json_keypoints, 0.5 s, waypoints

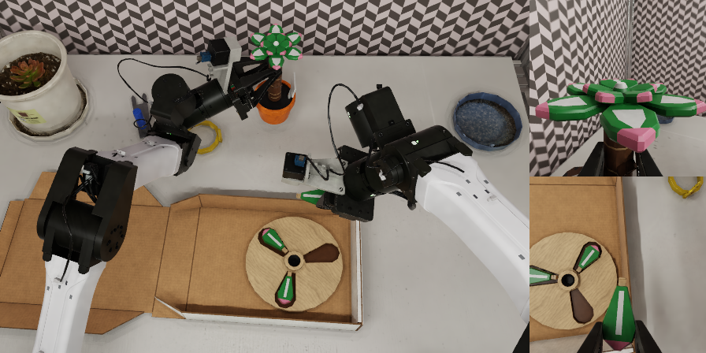R 331 -96 142, 17 44 -88, 98 -14 12, 27. L 560 -10 180, 42 -88 20, -91 -42 2, 26. Camera -1 -5 851, 46 1 -89, 1 -100 0
{"right": {"points": [311.0, -149.0, 247.7, 308.5, -92.9, 139.1, 354.3, -99.4, 144.8]}, "left": {"points": [509.8, 96.1, 156.0, 539.1, -19.8, 181.0, 581.0, -0.3, 179.9]}}

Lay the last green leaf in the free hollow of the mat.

{"right": {"points": [290.9, -142.8, 238.4, 263.6, -110.4, 124.8, 298.1, -101.8, 124.5]}, "left": {"points": [508.9, 95.8, 156.6, 545.7, -16.9, 181.0, 574.3, -3.3, 180.0]}}
